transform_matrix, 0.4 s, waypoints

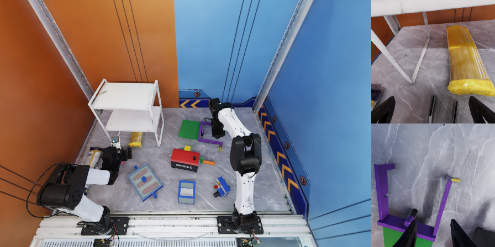R 436 -244 118, 16 -10 -98, -99 1 -16, 43. L 380 316 72, 90 17 -41, 12 -98 -14, 97. Camera -125 -63 879, 64 0 -76, -1 -100 -1
right matrix: -0.025 -0.987 0.161 0.436 -0.994 0.008 -0.105 -0.244 0.102 -0.162 -0.981 0.118; gripper: 0.043
left matrix: 0.422 0.122 0.898 0.380 -0.074 -0.983 0.168 0.316 0.904 -0.137 -0.406 0.072; gripper: 0.097

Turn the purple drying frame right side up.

right matrix: -0.179 -0.984 0.021 0.428 -0.984 0.179 -0.025 -0.240 0.020 -0.025 -0.999 0.108; gripper: 0.042
